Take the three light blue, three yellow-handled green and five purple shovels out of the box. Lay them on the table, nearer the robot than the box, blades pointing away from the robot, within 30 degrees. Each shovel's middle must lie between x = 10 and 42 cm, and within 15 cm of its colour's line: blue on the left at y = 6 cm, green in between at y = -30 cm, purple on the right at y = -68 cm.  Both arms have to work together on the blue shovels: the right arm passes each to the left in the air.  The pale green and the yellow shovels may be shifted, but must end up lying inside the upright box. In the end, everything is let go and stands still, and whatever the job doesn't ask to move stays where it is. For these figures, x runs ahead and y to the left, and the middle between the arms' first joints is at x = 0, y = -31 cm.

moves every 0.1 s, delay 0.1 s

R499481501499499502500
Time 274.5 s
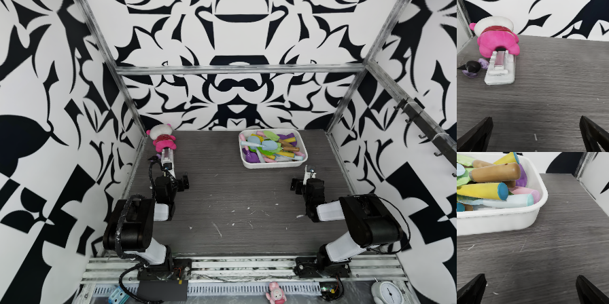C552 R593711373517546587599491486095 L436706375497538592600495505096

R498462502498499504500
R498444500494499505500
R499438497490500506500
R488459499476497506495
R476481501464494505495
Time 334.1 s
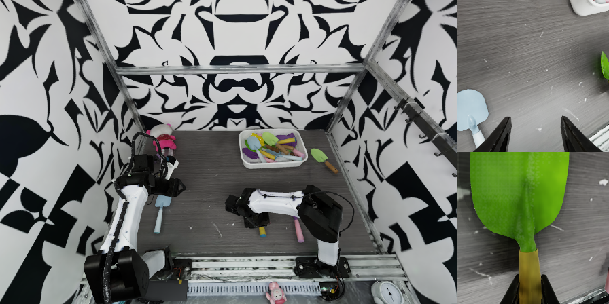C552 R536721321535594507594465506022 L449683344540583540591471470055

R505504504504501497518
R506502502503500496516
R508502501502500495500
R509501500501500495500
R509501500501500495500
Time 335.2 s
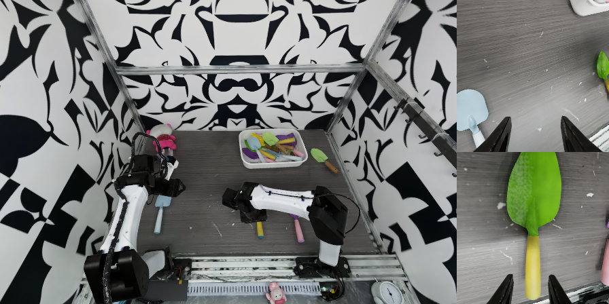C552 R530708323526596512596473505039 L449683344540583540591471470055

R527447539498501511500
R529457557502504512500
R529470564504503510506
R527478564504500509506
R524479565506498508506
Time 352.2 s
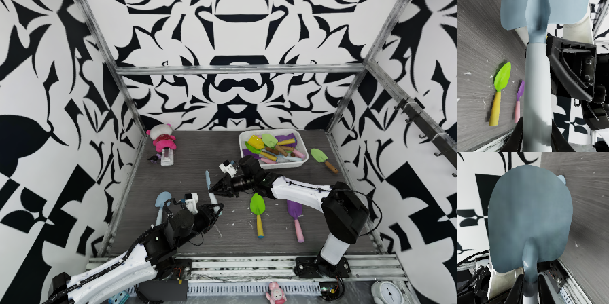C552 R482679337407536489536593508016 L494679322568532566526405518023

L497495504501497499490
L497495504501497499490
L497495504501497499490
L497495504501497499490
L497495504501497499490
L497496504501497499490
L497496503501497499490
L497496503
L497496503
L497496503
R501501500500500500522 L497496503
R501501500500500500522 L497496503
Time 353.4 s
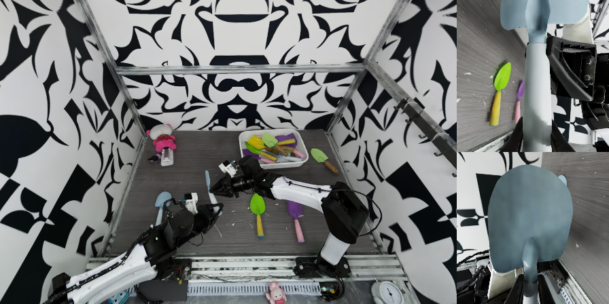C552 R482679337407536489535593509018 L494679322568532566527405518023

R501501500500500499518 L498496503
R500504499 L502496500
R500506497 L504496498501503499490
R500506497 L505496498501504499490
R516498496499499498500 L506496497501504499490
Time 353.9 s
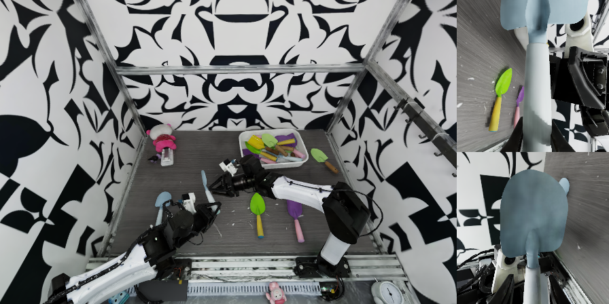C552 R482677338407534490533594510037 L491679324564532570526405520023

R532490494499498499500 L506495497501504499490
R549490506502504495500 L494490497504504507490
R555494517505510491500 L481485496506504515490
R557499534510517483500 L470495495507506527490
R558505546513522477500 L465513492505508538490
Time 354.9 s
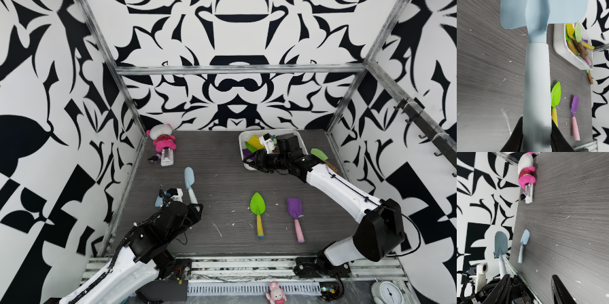C552 R520664366423553535561577518045 L470687324536564568577439517023

R572537551499515455500 L454549482479524547490
R573533547497512454500 L455555479474524540490
R574527545496510453500 L457562475470523535490
R573525541493507454505 L473558481477520522490
R572526537490505455505 L487554487484517512490
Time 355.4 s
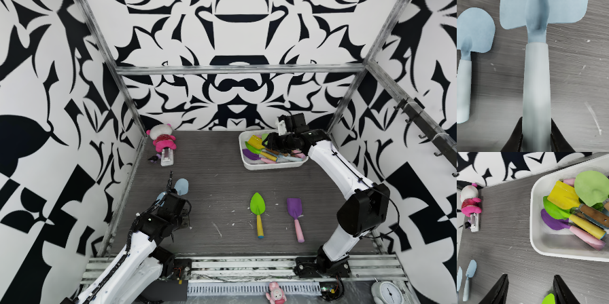C552 R544666391460575553591542508050 L450706320500591542599493514023

R564528527487503459500 L499545494492513504490
R557528519485501462500 L506538500498509499490
R534527503486499474500 L508530501500507497490
R515525491487498484500 L508523500500505497490
R506524484488498490500 L508514500500504496518
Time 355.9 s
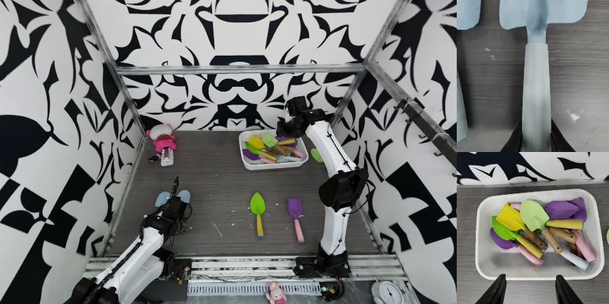C552 R562667406491585553600508504053 L446721317495594533600504505023

R503520488490499492500 L507510498499504497518
R503518491492500493500 L506509496497504497516
R503517492493500493500 L505511492496504498500
R503517493493501494500 L504511490495504498500
R503517493493501494500 L504511489495504498500
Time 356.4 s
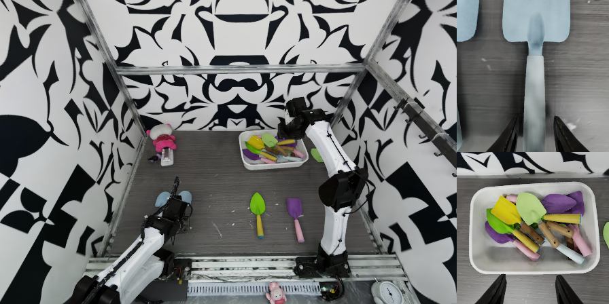C552 R563668404493586550600505505053 L447721320496593537600503504040

R503517493493501494500 L505493489497503497500
R503517493493501494500 L507474488499503497500
R503517493493501494500 L506459486498504495500
R502516494494500495500 L505454483495505494500
R500513496495500496500 L502458486488508490500
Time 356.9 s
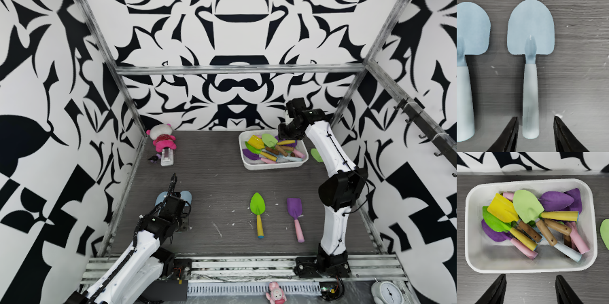C552 R564669403496588548600503504053 L448709321499590544600499503040

R499508498497500498500 L503463492483511487500
R499505499 L507465518489516483508
R499503500 L516466539497523480508
R499503500 L520471547504528480509
R499503500 L522470549510531480505
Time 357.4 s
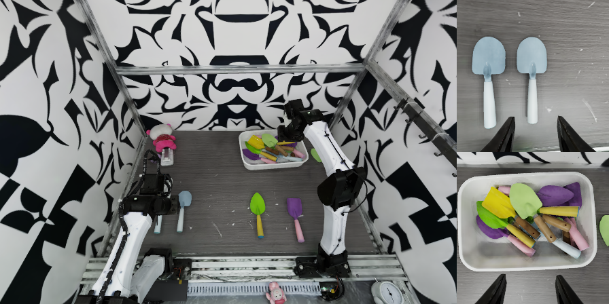C552 R564671403498589545600501504053 L444691330512592538599487501048

R499502500 L523473543513530482506
R499502500 L521473538515528484500
R499503500 L520486519509521488500
R499502500 L517498503503514491500
R498502500 L515503495500510493500
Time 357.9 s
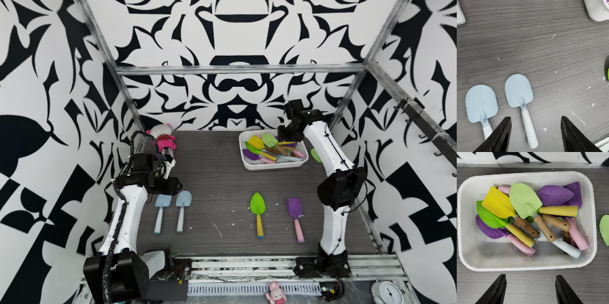C552 R565671403498589545600501504053 L446682346532585543594477475055

R498502500 L513503495499507494500
R498502500 L513504495499506494500
R499502500 L512504495499506493500
R499502500 L512504495498506493500
R499502500 L513504495498505493500
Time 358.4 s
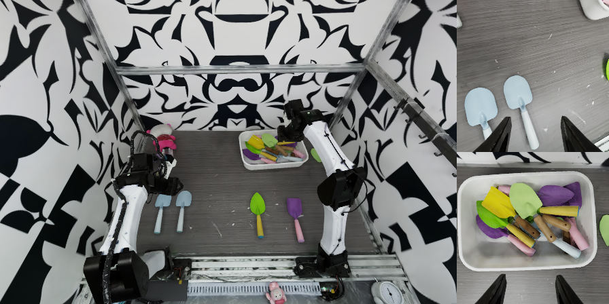C552 R564671403498589545600501504053 L446682346533584543593477472055

R499502500 L512504495498505493500
R499502500 L512504495498505493500
R499502500 L512504495498505493500
R499502500 L512504495498505493500
R499502500 L512504495498505493500
L511504495498504494500
L508505495498503495500
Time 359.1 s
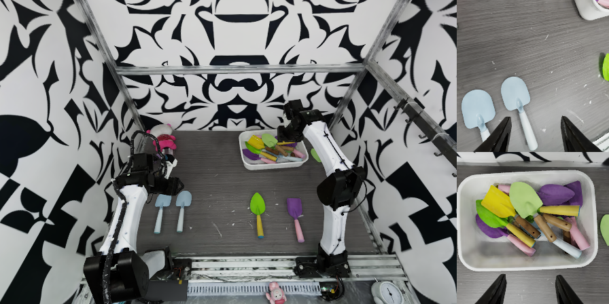C552 R564672402498589545600500504053 L447682345536583542592475470055

L506505496498502497500
L504504497498502498500
L503504497
L503504497
L503503498
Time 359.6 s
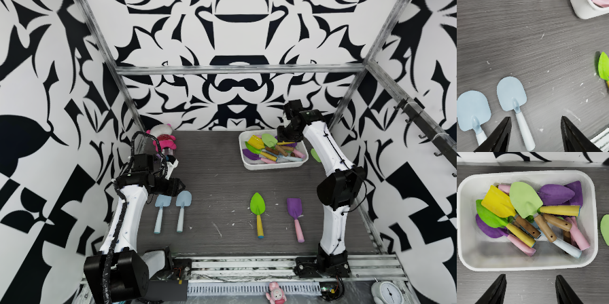C552 R564672402498589545600500504053 L448682345538583541591473469055

L503503498
L503503498
L503503498
L503503498
L502503498
L502503498
L501502498
L501501499
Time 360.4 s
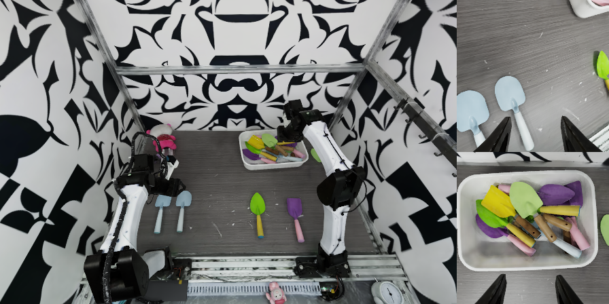C552 R564672402498589545600500504053 L449683345540582540591472468055

hold
R492506505500491497500
R484511509500483494500
R478520512499473490492
R474525513499466488492
R475528512498461486488
R475529512498457486492
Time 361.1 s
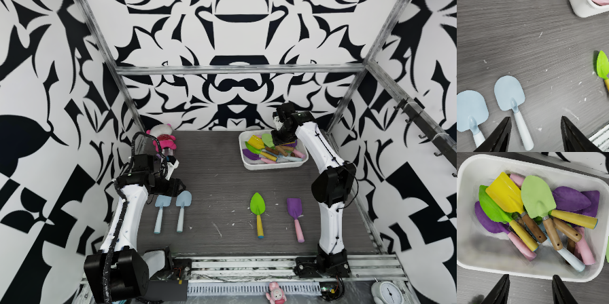C552 R559680405497591541595490528045 L449683345540583540591472468055

R475531512498455485489
R475534510497454485493
R475538514498457487492
R476541518499461490495
R485544516499473494500
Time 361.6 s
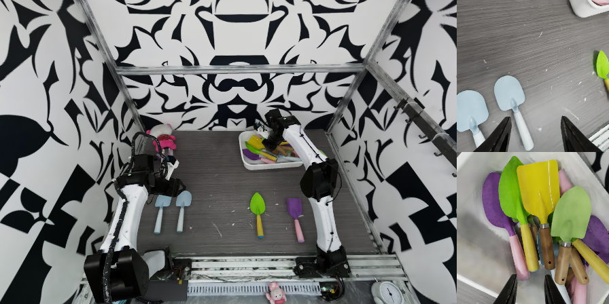C552 R550695410497594534566476571029 L449683344540583540591472468055

R493545512498484497500
R500524508499493499500
R504507506501498500500
R503498504
R502496503
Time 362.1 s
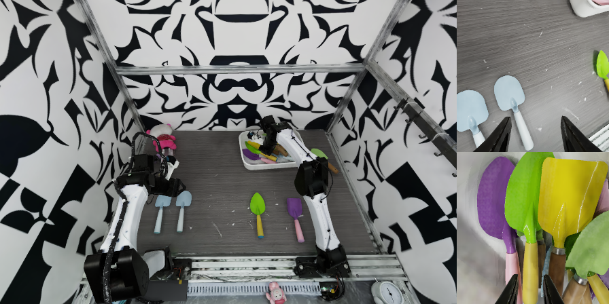C552 R548707413497595532552475582028 L449683344540583540591472468055

R502496501
R502496501
R502497500
R502497500
R502497500
R502497500
R502497500
R502497500
R502497500
R502497500
R502497500
R497511502499499501500
R493524504
R494533507
R496542509
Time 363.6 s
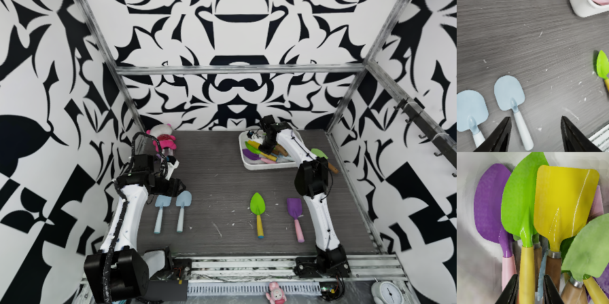C552 R548707414496594534551473581028 L449683344540583540591471468055

R498538512499500500500
R498530514501500501500
R498516512
R499505510
R500503507501500501473
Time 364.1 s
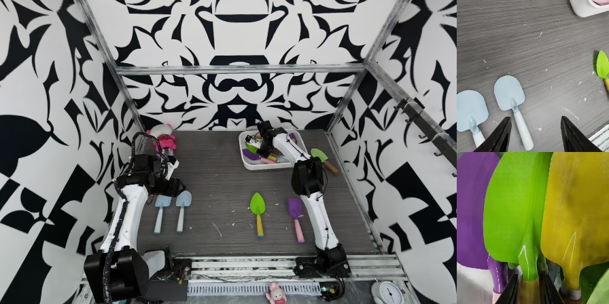C552 R546718418496594533551473582028 L449683344540583540591471468055

R500504505500500501473
R501504505501500500483
R501504504501500500483
R501504504501500500483
R500492495500501500490
R498479486499501500490
R498472482
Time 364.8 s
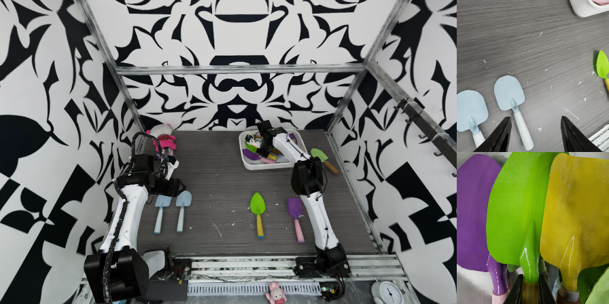C552 R546718418495594533551474582018 L449683344540583540591471468055

R497465481499501499490
R497458484
R494455483502502500490
R493449485504502500490
R493444487506502500490
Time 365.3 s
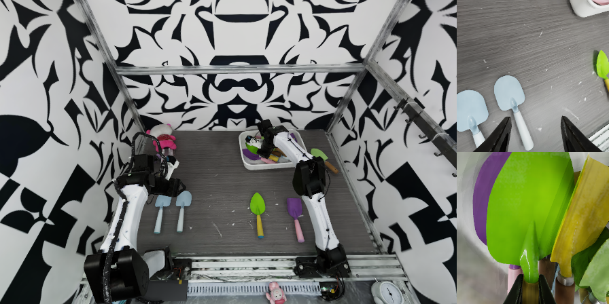C552 R546713412497595530550476583018 L449683344540583540591471468055

R493440486506502501490
R493438486506502502490
R494436483506502502490
R496436480505502502490
R500444472502502501490
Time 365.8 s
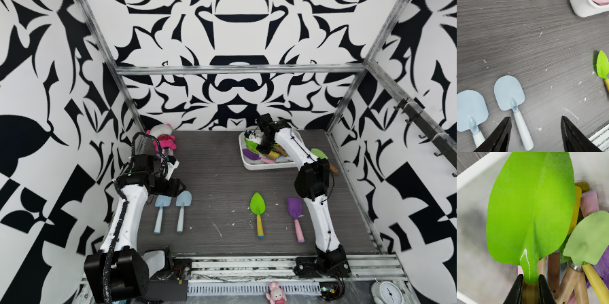C552 R544699408497594533550473582018 L449683344540583540591471468055

R504451468500502500490
R503470477499501500490
R501487488498501501490
R499497494
R498498496
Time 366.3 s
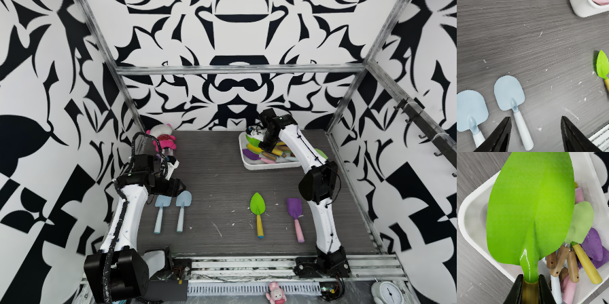C552 R544687402497594533550473582018 L449683344540583540591471468055

R498498497
R498497497
R498497498
R498497498
R498497498
R498497498
R497497498
R498497498
R498497498
R498497498
R497497498
R492495485500508502490
R488493473501514503490
R480498454499522505490
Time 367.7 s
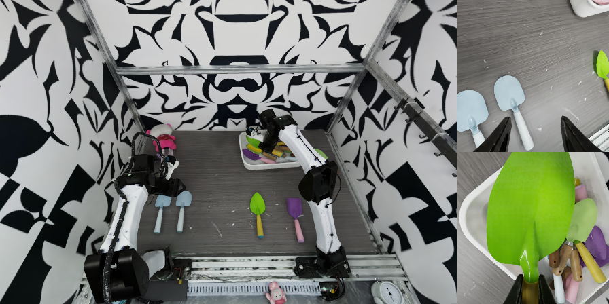C552 R545688401497595532552474581018 L449683344540583540591471468055

R473493446500527506490
R470493442502533507490
R471498440502537507490
R474506437502538505490
R475509436503539504490
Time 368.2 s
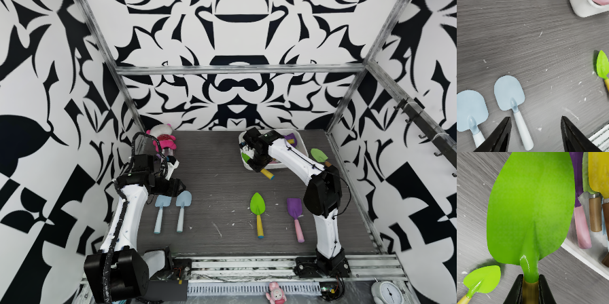C552 R533695375504597523575482564018 L449683344540583540590471468055

R475509437505538503490
R476508436507538503490
R478507436509536502490
R481507435510535500490
R482515443512532499490
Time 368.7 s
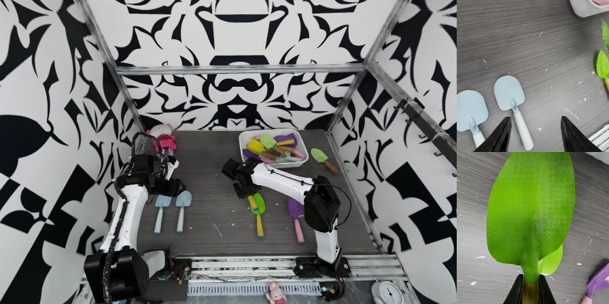C552 R520704346513597521593481532018 L449683344540583540590471468055

R485524449512530498490
R495532467510524497490
R501537482508518497490
R506537495507512497490
R507532503506508498490
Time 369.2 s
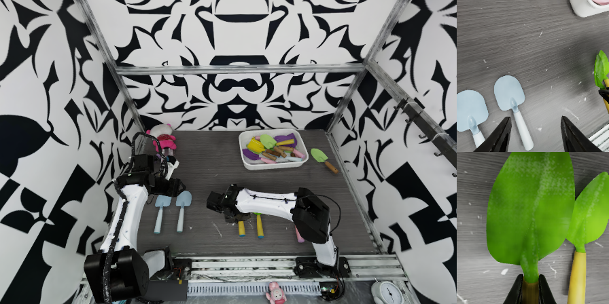C552 R513715327519595524597479507018 L449683344540583540590471468055

R505523505506505498490
R505517506505503498490
R506509505504502497518
R507505504504501496518
R508503503503501496516
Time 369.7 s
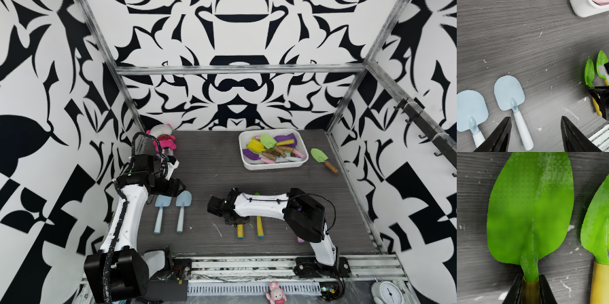C552 R513722327518595525598481501026 L449683344540583540590471468055

R509503502503501495500
R510503502502501495500
R511503501502501495500
R506479499503501497500
R501455497504501499500
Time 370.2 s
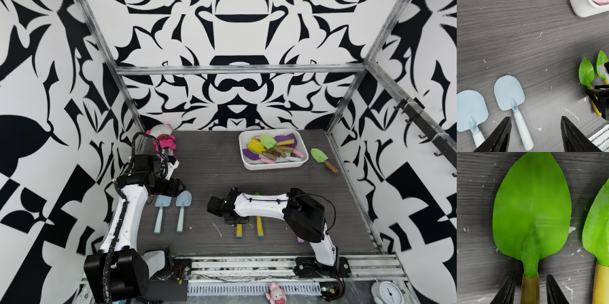C552 R512722328518595526598481501034 L449683344540583540590471468055

R500437492500496501500
R499425487496491503500
R520427505494490504500
R539436525493491504500
R552452547495495504505
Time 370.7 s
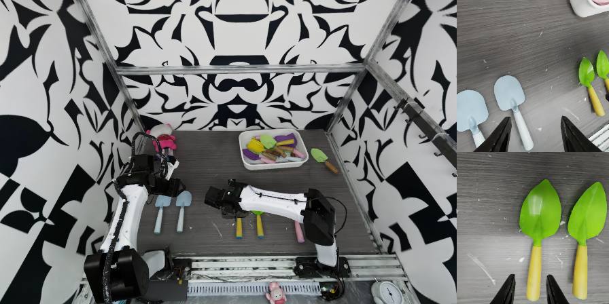C552 R508703327509596526599489506034 L449683344540583540590471468055

R553461561498497506505
R549467560501496507506
R544468556502493508500
R542470557504492507505
R541472560505492507500
